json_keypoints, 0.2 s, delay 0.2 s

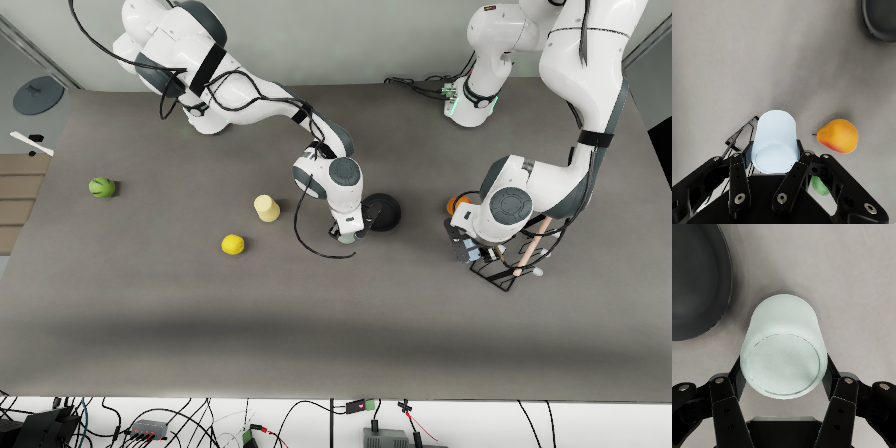R 486 24 60, -1 -3 -100, 86 -51 1, 68. L 566 429 114, -7 25 -96, -97 -26 0, 68. Camera 797 35 936, -34 -4 -94, 0 100 -4
{"right": {"points": [486.7, 27.3, 179.9, 448.1, 46.5, 59.7, 523.5, 2.0, 60.2]}, "left": {"points": [574.3, 398.0, 229.7, 523.6, 417.0, 113.8, 608.9, 440.0, 114.0]}}

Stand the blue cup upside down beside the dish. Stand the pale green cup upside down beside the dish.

{"right": {"points": [487.0, 35.3, 178.4, 466.8, 47.2, 58.4, 507.4, 23.3, 58.5]}, "left": {"points": [574.3, 398.0, 229.7, 543.1, 422.3, 113.9, 589.4, 434.7, 114.0]}}
